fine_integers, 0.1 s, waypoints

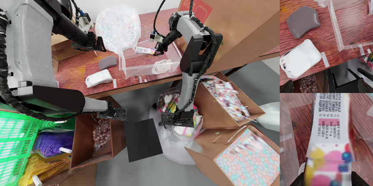R 466 -58 170, 11 60 -79, 99 -7 8, 65. L 273 271 317, 47 -1 -88, -1 -100 1, 93. Camera -83 -16 585, 41 9 -91, 10 -99 -5
46551,-5784,17023,-19252,-18358,-7280,6488,27315,27052,31723,30383,-105,7588,9319

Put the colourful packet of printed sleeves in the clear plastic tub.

45933,-1938,17392,-17089,-19863,-7814,2466,27315,27050,31726,30381,-104,7589,9320
